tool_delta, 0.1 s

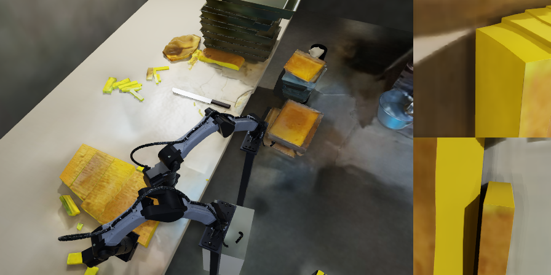R -170 1143 590, -17 99 -1, 45 8 89, 22. L -272 1159 372, 20 91 35, 40 -41 82, 0. Camera 1187, 0 79 61, 100 0 0

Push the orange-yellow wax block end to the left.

R498520482492506501501 L506495459508510503500
